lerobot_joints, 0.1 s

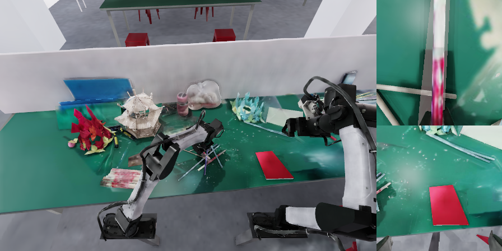R joints -13 77 99 -84 -7 -10, 273 -350 307, 49 2 -87, 0 -100 -2, 92. L joints -45 134 109 -57 -13 -79, 371 0 17, 27 8 -96, 57 -82 9, 9. Camera -117 60 825, 63 1 -78, 0 -100 -1
{"right_j1.pos": -12.8, "right_j2.pos": 76.6, "right_j3.pos": 98.9, "right_j4.pos": -84.4, "right_j5.pos": -6.9, "right_j6.pos": -10.2, "right_grip.pos": 100, "left_j1.pos": -44.6, "left_j2.pos": 134.1, "left_j3.pos": 108.6, "left_j4.pos": -57.0, "left_j5.pos": -13.3, "left_j6.pos": -79.2, "left_grip.pos": 10}

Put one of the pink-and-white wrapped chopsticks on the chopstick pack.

{"right_j1.pos": -12.8, "right_j2.pos": 76.6, "right_j3.pos": 98.9, "right_j4.pos": -84.4, "right_j5.pos": -6.9, "right_j6.pos": -10.2, "right_grip.pos": 100, "left_j1.pos": -44.5, "left_j2.pos": 135.4, "left_j3.pos": 118.9, "left_j4.pos": -65.4, "left_j5.pos": -13.3, "left_j6.pos": -79.0, "left_grip.pos": 4}
